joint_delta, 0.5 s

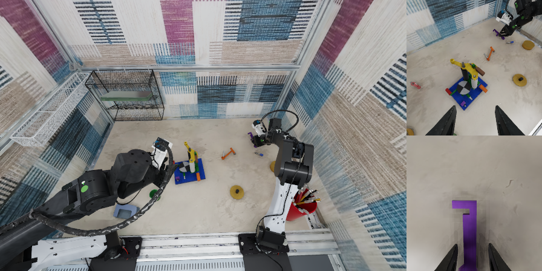R joints -16 126 88 -21 -21 -30, 522 -390 28, 55 20 -81, 34 -94 -1, 35. L joints -58 63 72 -44 -18 -13, 222 54 308, 66 -49 -57, -59 -81 1, 46. Camera -45 -60 794, 62 -1 -78, -3 -100 -1

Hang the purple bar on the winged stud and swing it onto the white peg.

R504500500500501505501 L500500500500500500501
